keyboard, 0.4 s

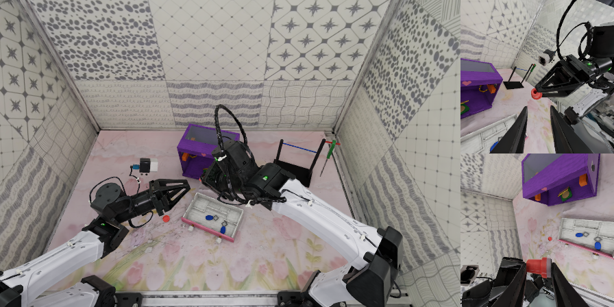R -58 598 387, -55 68 48, 69 70 -20, 36. L -126 600 368, 91 -6 41, 32 -52 -79, 35. Camera 884, 0 78 63, 100 -1 0

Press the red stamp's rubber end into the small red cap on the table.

R> x5
